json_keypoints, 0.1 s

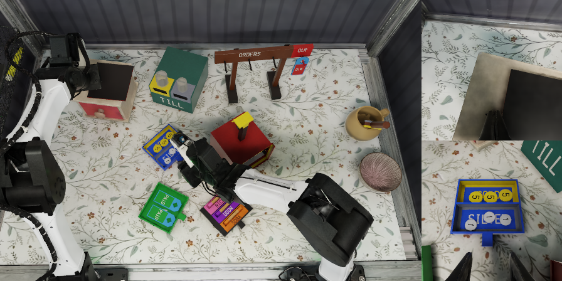R 321 57 52, 51 50 -70, 71 -71 1, 38. L 551 344 124, 58 8 -81, 12 -99 -1, 0. Camera 1 2 928, 40 -1 -92, -1 -100 1
{"right": {"points": [260.4, -3.1, 136.1, 300.6, 78.1, 52.1, 342.0, 36.8, 52.4]}, "left": {"points": [481.6, 334.0, 221.7, 552.3, 333.8, 124.2, 549.9, 353.6, 124.5]}}

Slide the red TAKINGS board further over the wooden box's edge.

{"right": {"points": [258.9, 12.0, 126.0, 299.7, 92.5, 41.8, 340.2, 51.8, 42.2]}, "left": {"points": [481.8, 319.2, 223.9, 553.2, 314.4, 127.0, 551.8, 334.4, 127.1]}}
